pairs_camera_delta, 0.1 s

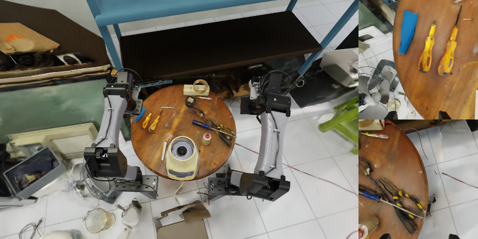R 295 -54 794, 3 -3 100, 100 3 -2, 51. L -211 -43 878, 1 22 98, 99 15 -4, 37. Camera 958, -1 -46 -89

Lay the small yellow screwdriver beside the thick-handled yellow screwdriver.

R: position x=+0 y=+0 z=+0 rotation rx=-0.1 ry=-0.1 rz=+0.1 grip=+1 | L: position x=-26 y=+4 z=-62 rotation rx=+9.6 ry=+1.6 rz=-5.2 grip=+1
